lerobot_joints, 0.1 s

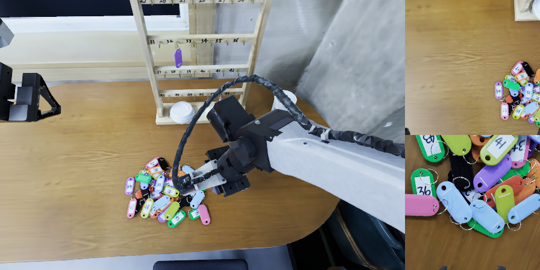R joints 31 89 57 -44 -15 -80, 240 -31 75, 5 33 -94, 91 37 18, 36. L joints 13 76 98 -85 6 12, 269 273 310, 46 0 -89, 0 -100 0, 93. Camera 55 3 548, 56 -2 -83, -2 -100 1
{"right_j1.pos": 31.4, "right_j2.pos": 89.4, "right_j3.pos": 56.6, "right_j4.pos": -44.3, "right_j5.pos": -14.8, "right_j6.pos": -80.4, "right_grip.pos": 39, "left_j1.pos": 13.1, "left_j2.pos": 76.3, "left_j3.pos": 98.1, "left_j4.pos": -85.0, "left_j5.pos": 6.5, "left_j6.pos": 11.6, "left_grip.pos": 100}

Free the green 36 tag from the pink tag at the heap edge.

{"right_j1.pos": 30.9, "right_j2.pos": 91.9, "right_j3.pos": 59.5, "right_j4.pos": -53.3, "right_j5.pos": -19.9, "right_j6.pos": -85.4, "right_grip.pos": 38, "left_j1.pos": 13.1, "left_j2.pos": 76.3, "left_j3.pos": 98.1, "left_j4.pos": -85.0, "left_j5.pos": 6.5, "left_j6.pos": 11.6, "left_grip.pos": 100}
